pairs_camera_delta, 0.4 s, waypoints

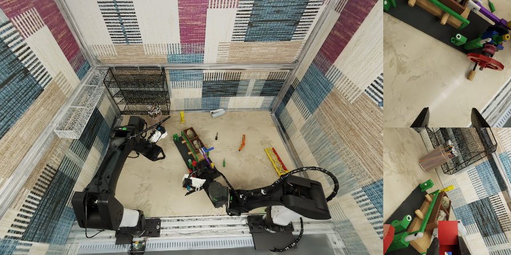R 27 184 759, -46 -61 65, 37 -79 -48, 20. L -149 128 760, 47 43 77, 74 28 -61, 45. Camera 889, 0 -63 -78

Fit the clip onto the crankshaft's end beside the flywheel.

R: position x=-1 y=-1 z=-6 rotation rx=+0.4 ry=-0.8 rz=+0.1 grip=-6 | L: position x=+40 y=+13 z=-4 rotation rx=-16.7 ry=+7.9 rz=-12.5 grip=+1
